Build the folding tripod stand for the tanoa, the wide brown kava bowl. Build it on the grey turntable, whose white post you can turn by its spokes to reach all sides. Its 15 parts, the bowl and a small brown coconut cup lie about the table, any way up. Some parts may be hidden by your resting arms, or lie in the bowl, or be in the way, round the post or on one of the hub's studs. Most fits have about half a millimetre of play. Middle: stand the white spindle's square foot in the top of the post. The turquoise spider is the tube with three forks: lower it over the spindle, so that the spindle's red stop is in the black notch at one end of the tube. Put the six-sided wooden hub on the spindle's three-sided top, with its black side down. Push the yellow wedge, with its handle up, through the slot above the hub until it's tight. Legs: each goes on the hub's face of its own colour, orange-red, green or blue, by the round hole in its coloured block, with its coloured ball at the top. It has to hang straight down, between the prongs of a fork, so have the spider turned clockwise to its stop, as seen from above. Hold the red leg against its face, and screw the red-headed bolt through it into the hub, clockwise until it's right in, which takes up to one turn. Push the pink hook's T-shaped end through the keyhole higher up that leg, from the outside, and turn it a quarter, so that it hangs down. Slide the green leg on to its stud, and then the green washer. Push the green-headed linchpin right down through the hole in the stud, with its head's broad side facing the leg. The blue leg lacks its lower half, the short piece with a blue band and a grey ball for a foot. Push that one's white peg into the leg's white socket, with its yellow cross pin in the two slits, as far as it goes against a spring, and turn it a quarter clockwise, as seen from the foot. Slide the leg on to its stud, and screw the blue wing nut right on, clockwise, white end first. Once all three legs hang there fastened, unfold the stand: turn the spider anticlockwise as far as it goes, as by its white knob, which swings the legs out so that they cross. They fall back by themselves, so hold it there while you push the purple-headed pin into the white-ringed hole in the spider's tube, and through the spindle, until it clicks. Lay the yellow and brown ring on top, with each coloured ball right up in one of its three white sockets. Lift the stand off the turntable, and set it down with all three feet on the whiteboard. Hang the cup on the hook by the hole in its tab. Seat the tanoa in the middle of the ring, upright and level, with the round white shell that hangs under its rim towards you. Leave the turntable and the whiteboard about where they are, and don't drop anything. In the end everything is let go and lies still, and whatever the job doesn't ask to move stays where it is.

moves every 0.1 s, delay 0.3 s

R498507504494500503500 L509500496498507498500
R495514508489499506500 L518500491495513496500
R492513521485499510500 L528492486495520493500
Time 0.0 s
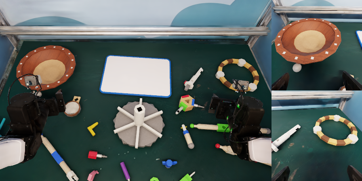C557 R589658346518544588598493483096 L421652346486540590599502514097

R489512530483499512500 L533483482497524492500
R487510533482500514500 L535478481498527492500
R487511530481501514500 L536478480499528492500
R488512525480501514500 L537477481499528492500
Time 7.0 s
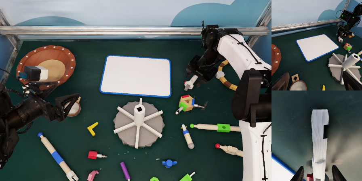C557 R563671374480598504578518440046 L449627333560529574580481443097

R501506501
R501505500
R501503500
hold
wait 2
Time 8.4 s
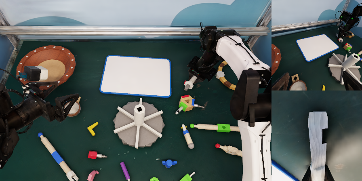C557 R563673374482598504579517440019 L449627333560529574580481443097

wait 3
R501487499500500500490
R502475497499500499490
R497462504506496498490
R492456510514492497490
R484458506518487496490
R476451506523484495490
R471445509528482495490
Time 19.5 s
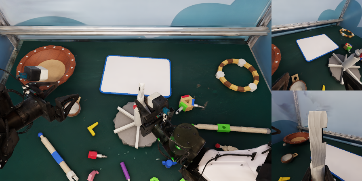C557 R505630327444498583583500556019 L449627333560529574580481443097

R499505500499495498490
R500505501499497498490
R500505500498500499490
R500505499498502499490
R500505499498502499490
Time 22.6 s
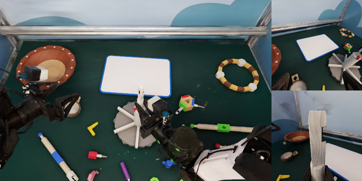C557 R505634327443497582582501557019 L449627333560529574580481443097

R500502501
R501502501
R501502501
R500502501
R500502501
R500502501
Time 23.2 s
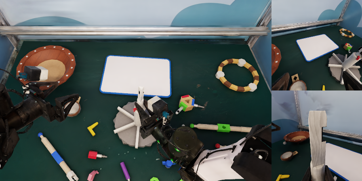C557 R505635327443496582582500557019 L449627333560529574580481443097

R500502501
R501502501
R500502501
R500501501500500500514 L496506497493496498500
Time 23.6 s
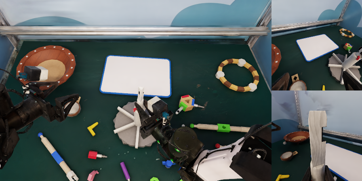C557 R505635327443496582582500557019 L449627333560529574580481443097

R500501501500500500514 L493513495486491497500
R503500496500500500513 L488516491481486497500
R506492490501500503500 L484515489480482497500
R510491481501499503500 L483510489480480497500
R513494475501498502500 L482508489481479497500
R514493483499496501500 L481507490481478498500
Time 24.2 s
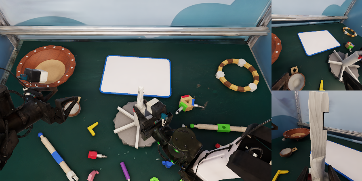C557 R505638326443500582582498557032 L447632331555538574583472452097

R515492496497496500500 L480506489482477499500
R516487509496496500500 L480506489483477500500
R516489516495495500500 L479506488483476500500
R517493518492494500500 L478506488484476501500
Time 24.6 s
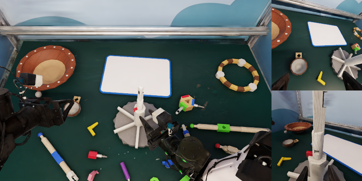C557 R510643320442507581581496559032 L442636327542551575589463475097

R516494518490493500500 L477505487485475502500
R518488518489493502500 L477505487486475503500
R519482518490492504500 L476504487487474504500
R522481514489493505500 L475504487488474505500
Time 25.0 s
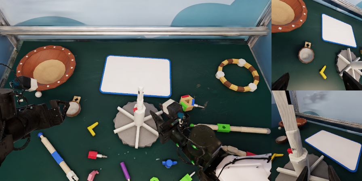C557 R520643326443516581581497558032 L438639324527564572592461501097

R523482511488493506500 L474505486488473506500
R524480506487493508500 L474506486488473507500
R526477503488493509500 L473507485489473508500
R527473500489494510500 L472506485490473509500
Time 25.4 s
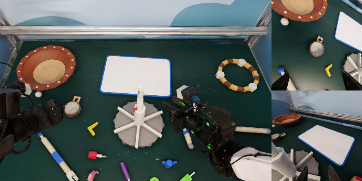C557 R531642333443526578581504558032 L433642320510575566590465526097

R527469497491495511500 L472506485491473510500
R515471496494495509500 L477502489494479509500
R516469494496496510500 L477501489496479510469
R519466493497497510500 L476501488496478512469
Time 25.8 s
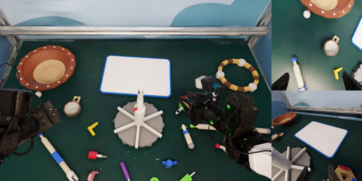C557 R543640336442533575581516556032 L427646315491582556583475550097

R516467495499498509500 L480499491497482511484
R513463496502498508500 L478500490497481512500
R509464496503498507500 L475499488498480514500
R506468497504498506500 L472501487499478518500
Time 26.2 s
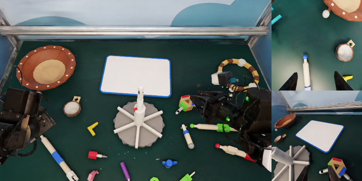C557 R552637335441536573581527552032 L423648312475584547574485565067

R503471499505498505500 L471502486499477520500
R496474500506497504500 L469503485501478522500
R496475501506497503500 L467504483502478523500
R497475502507498502500 L466506482503480525500
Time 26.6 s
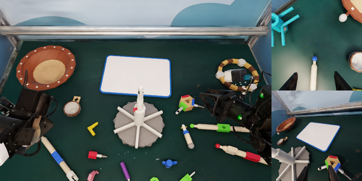C557 R557633334441535572580532550032 L418651309459583539563495577067

R497475502507498502500 L467506483504482527500
R498477502506498502500 L467507484504485527500
R499483502505499501500 L468505487506488527500
R500491501 L475499491506492521500
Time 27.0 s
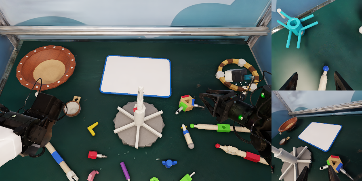C557 R556632334439534571579534551032 L411655306439573529547505588067

R500497501 L479497493505494518500
L481497495504496515500
L482500492501497515500
L484500492499498513500
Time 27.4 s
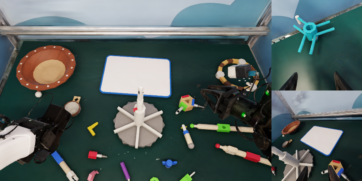C557 R556627334438531572578533553032 L405660302423560523536511593067

L486498493499498511500
L487497494498498509500
L486498493497499509500
L488498492496499508500
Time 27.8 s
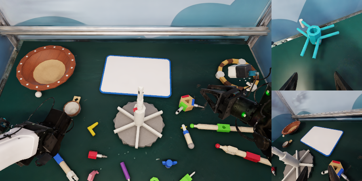C557 R556627334438530572578532554032 L402662301418553522533511594067

L488498492496500508500
L488497493495500508500
L489496493495500507500
L491495494495500507500
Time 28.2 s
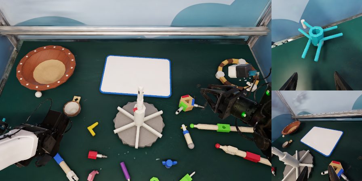C557 R556627334438530572578532554032 L400663301417552521531511595067

L492494494496500507500
L493494494496500507500
L493494493495500507500
L493494493495500507500
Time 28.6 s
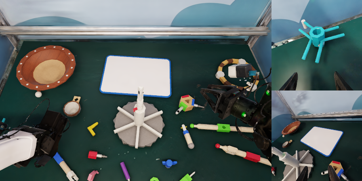C557 R556627334438530572578532554032 L399664301417551521531511595067

L494495493495500506500
L495497493496500505500
L497498495497500503500
L498499497
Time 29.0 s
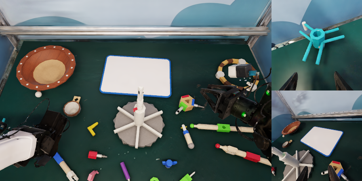C557 R556627334438530572578532554032 L398663300415549521530512594067

hold
hold
hold
hold
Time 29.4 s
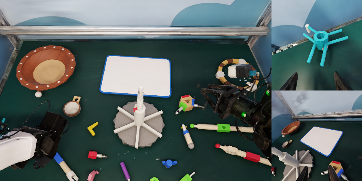C557 R556627334438530572578532554032 L396662299413546519530517594067

L496503508502502499500
L492505516503503499500
L486507516504502499500
L486506516505502499500
L489505514505502499500
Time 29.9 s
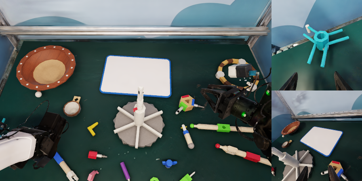C557 R556627334438530573578532554032 L395663299413546518530518594067

L492505513504502499500
L494504512504502498500
L495505510504501498500
L496506508503501498500
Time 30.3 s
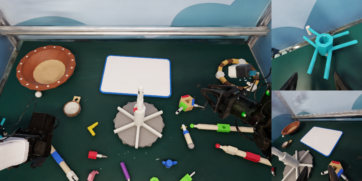C557 R556627334438530573578532554032 L390665300413545517529519594067

L497507507503501497500
L496507506503501497500
L496507505503501497500
L499506507503502496500
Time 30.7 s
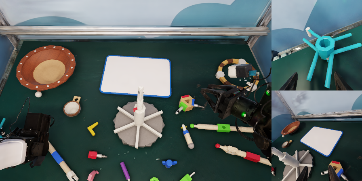C557 R556627334438530573578532554032 L387666300412544516528520594067

L502504508504502496500
L503503509504502496500
L503503508504502497500
L503503508504502497500
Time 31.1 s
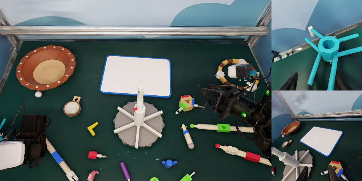C557 R556627334438530573578532553032 L385667299412544515527521594067

L503503508504502496500
L503503506503501497500
L502502504502501498500
L501501503
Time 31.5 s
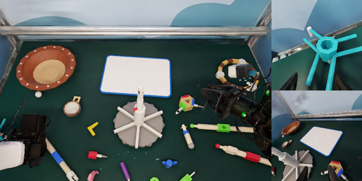C557 R556627334438530573578532553032 L386667300412545516528520594067

L501500502
hold
hold
hold
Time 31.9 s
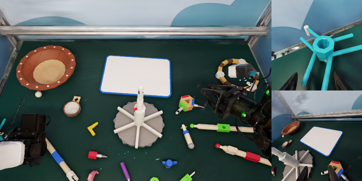C557 R556627334438530573578532553032 L386668301413546518529517594067

L500500500500500500460
L500500499500500500460
L500500499500500500460
L499499499500499500460
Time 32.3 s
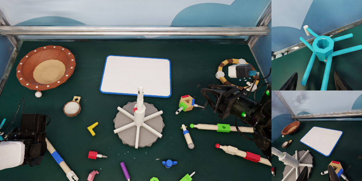C557 R556627334438530573578532553032 L386668301413546518529517594057

L499499499500499501460
L499499499500500501460
hold
hold
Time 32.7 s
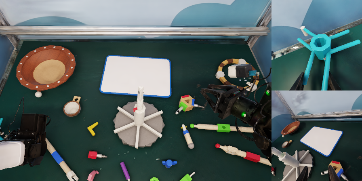C557 R556627334438530573578532553032 L386668301414547518529517594042

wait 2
R492496501499495497500 L500493496497500500490
R485491503498490493500 L500487492495499500490
R477481507500486491523 L500481494496499500490
R471477506501483489523 L501477501500499500490
R469480503501483490512 L501478505
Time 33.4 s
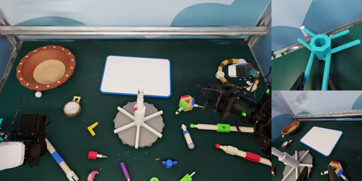C557 R555626335438531572578531554032 L386668300414547518529519594042

R469481500500483490500 L503484505504499500490
R468482498501482491500 L505489505504499501490
R467480498501482491500 L507491507505499501490
R476490495500486494500 L505490508505498501490
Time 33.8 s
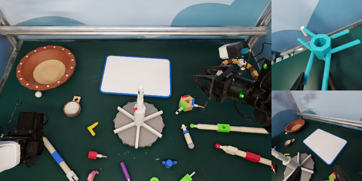C557 R548615340432534565572521566055 L386663299414548516529521593042

R475490493500486494500 L504490507505498501490
R473489491500485493500 L505492506504498502490
R467481493501483493500 L506493505503498502490
R464477490503482493500 L508492507503499502490
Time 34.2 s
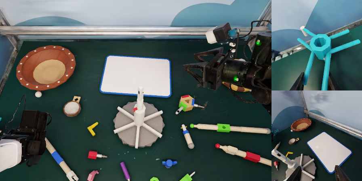C557 R539606343426536557564512576055 L388663300414548517529519594042

R464480487503481493500 L509490509504500502490
R465484485502482492500 L510490510504500503490
R465486483502482492500 L514486516505505502490
R465487481502481492500 L518481522507509501490
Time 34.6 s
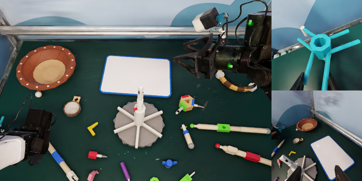C557 R530596344421538548553503585055 L391663301415549518530517594042

R467489480502482493500 L519478524508511500490
R463487477503480493500 L514469526509516499490
R457485472505478492500 L510464527509521499490
R456485470505478493500 L508463523508525498490
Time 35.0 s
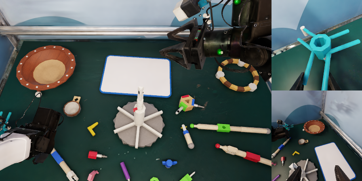C557 R519587342417540538538493592055 L396661304416549525536515592042

R460487469505480494500 L508468518504526498490
R474497475502485495500 L508477515500522499490
R475501478501487495500 L512476514499524499490
R473502479501488496500 L516473512499526499490
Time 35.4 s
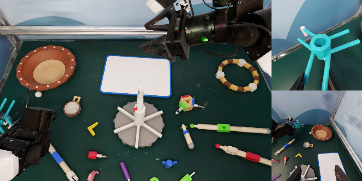C557 R504577336413542525518481596055 L398652310423546545553505585042

R471505482501489497500 L519466510500528499490
R473509485500491497500 L523462509500529500490
R484512492499495497500 L528460510499530502490
R492511496498498497500 L531454511500531503490
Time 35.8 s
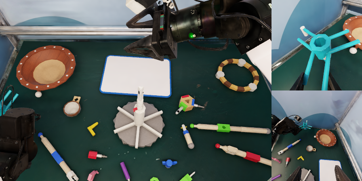C557 R495573330411542516505474597055 L400644312434547559569504572042

R497509498498499497500 L533451509501530505490
R498508498498499498500 L534450507502529506490
R498508497498499498500 L527462505502522504490
R498509497498499498500 L529462504503521505490
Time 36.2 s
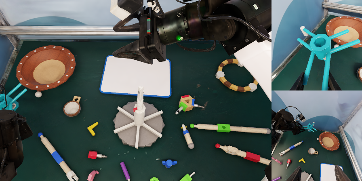C557 R490573328410543512500473596055 L406634313451547573585507553042

R498509497498499498500 L530459503503522506490
R499509498498499498500 L526460504505518505490
R500507499 L528455503506518505490
R500504500 L531454502506520507490
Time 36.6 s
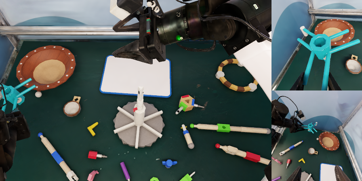C557 R490573328410543512500473596055 L413626313463547581593514534042

R500502500 L528458502506517505490
L529455501507517506490
L531455501507518507490
L527459501506515506490
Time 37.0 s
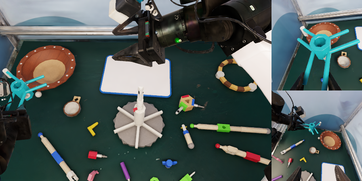C557 R490575327411544511499474597055 L420617313475545586596521518042

L527457502507515507490
L529457501507515509490
L528460501507514507490
L530458502508513507490
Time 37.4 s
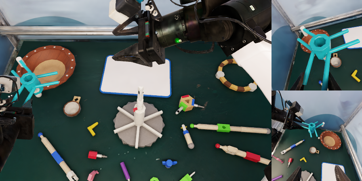C557 R490575327411544511499474597055 L429609313486542590596528501042

L530457502508513508490
L530458502508512507490
L532458503509513507490
L533459504509512506490
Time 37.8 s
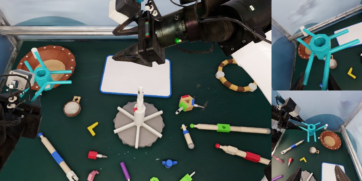C557 R490575327411544511499474597055 L438602313496540591592538487042

L535460504508512506490
L536461507508511504490
L533465508508510503490
L530469508507508502490
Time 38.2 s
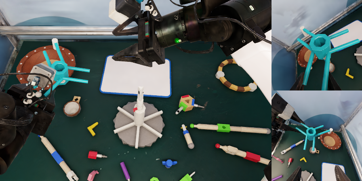C557 R490575327411545511499474597055 L449595314505538592584549475042

L527467507508508499490
L522465506509506497490
L518469506508504495490
L517472507508503494490
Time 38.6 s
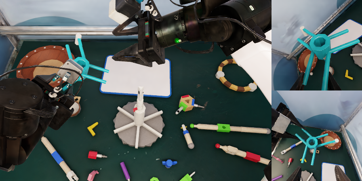C557 R490575327411545511499474597055 L460593317511540591575557466042

L515474507507503493490
L514474507507503493490
L514473507507503492490
L515472507507503492490
